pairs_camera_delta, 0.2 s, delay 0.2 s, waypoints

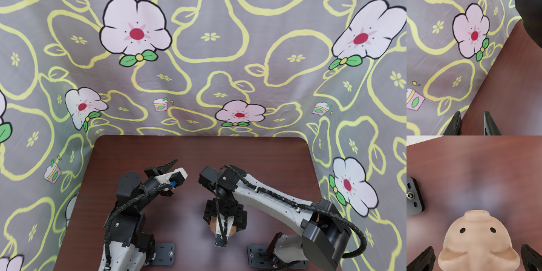R 68 300 761, -6 79 61, -97 -19 15, 92. L -86 98 732, 61 -52 60, 51 83 21, 26. Camera 908, -1 -55 -84

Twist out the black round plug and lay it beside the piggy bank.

R: position x=-1 y=+10 z=+8 rotation rx=-0.5 ry=+0.6 rz=+1.3 grip=+1 | L: position x=+0 y=+0 z=+0 rotation rx=-0.1 ry=+0.0 rz=+0.0 grip=-1
